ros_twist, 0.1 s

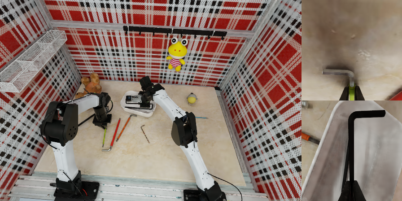R 489 57 88, 27 43 -86, 92 13 36, 6. L 336 262 14, -17 -2 -99, 12 -99 0, 8. Camera -53 -29 802, 63 1 -78, 6 -100 3

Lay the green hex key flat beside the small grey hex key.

right_twist: {linear: {x: 0.000, y: -0.003, z: -0.096}, angular: {x: -0.09, y: 0.10, z: 0.00}}
right_gripper: {position: 0.000}
left_twist: {linear: {x: 0.001, y: 0.001, z: 0.011}, angular: {x: -0.01, y: -0.03, z: 0.00}}
left_gripper: {position: 0.000}
